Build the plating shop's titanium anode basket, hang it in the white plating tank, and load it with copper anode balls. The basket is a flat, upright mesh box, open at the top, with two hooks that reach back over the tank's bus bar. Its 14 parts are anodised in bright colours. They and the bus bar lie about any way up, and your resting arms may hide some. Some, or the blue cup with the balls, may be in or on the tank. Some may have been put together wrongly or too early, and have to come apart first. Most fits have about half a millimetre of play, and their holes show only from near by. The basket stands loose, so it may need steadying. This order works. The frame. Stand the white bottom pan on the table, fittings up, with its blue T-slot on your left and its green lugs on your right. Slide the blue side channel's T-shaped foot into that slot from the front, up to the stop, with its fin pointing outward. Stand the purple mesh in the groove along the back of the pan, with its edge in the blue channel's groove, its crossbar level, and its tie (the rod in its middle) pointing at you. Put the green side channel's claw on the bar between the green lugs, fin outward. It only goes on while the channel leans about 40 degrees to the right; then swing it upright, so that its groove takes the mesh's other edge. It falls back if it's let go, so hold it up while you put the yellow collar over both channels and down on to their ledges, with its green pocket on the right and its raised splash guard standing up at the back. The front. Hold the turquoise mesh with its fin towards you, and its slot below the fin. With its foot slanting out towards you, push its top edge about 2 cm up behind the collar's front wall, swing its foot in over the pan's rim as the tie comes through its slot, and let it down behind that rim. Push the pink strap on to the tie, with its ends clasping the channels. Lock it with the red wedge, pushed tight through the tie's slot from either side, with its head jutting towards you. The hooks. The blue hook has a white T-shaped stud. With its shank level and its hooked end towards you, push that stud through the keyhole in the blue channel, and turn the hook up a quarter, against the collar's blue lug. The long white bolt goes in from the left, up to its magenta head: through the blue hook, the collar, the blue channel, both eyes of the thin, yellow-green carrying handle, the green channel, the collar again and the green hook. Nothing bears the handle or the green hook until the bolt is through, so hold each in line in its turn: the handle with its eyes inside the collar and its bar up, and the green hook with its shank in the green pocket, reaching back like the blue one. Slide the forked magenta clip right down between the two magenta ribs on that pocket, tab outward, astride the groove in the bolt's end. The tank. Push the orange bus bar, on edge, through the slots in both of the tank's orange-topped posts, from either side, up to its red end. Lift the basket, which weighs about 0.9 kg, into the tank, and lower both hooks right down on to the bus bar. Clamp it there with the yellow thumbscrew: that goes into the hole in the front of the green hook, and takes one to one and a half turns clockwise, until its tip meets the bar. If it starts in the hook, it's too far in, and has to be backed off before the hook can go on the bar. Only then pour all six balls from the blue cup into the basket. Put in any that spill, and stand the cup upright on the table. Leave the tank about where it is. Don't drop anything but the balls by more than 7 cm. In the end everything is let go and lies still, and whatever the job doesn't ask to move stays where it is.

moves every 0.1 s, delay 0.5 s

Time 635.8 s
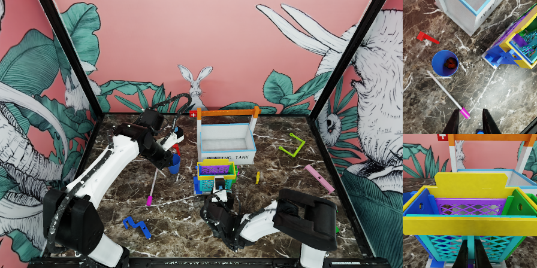C550 R517699355497518598600500503007 L472679367531592525571496429025

R500512500
R499514500498498499494
R499513500498497499494
R498512499497497498494
R498510499497497498494
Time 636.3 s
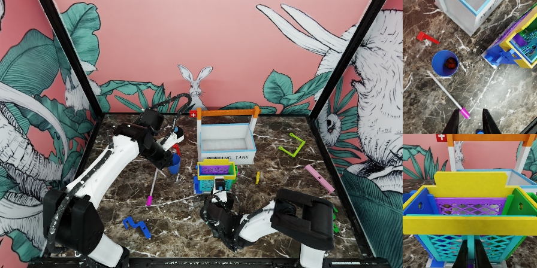C550 R517699355498517599600501502007 L472679367531592525571496429025

R498510499497497498494
R498510499497497498494
R498510499497497498494
R498510499497497498494
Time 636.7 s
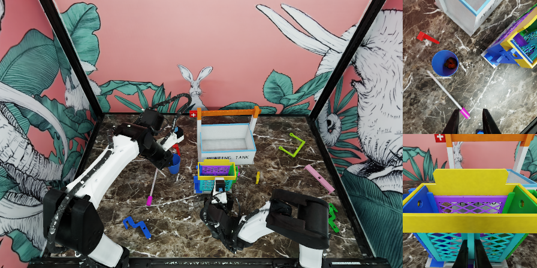C550 R517700355499515599600502501007 L472679367531592525571496429025

R498508499497497498494
R499504500498498499494
R499502500
R499502499
R499502499
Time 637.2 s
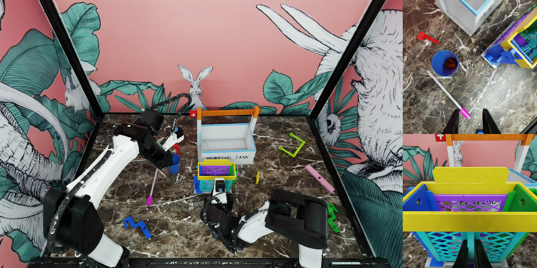C550 R517701355498516599600501501007 L472679367531592525571496429025

hold
R500501500499499500523
R500500500500500500523
R501499501501500500518
R501494502503502502500
R501493502503502502500
